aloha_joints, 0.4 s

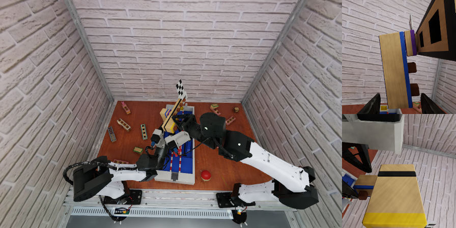R joints 59 75 88 -29 16 -95, 225 34 425, 65 71 -27, 7 30 95, 31. L joints -63 78 26 87 -42 13, 250 66 339, 87 -24 42, -35 -92 20, 54. Camera -118 50 890, 63 1 -78, 2 -100 1
[-1.105, 1.354, 0.447, 1.525, -0.729, 0.221, 0.59, 1.033, 1.311, 1.530, -0.505, 0.273, -1.658, 0.34]

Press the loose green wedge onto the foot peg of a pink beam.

[-1.042, 1.322, 0.470, 1.456, -0.640, 0.229, 0.58, 0.607, 1.353, 1.247, -0.091, -0.253, -1.753, 0.00]
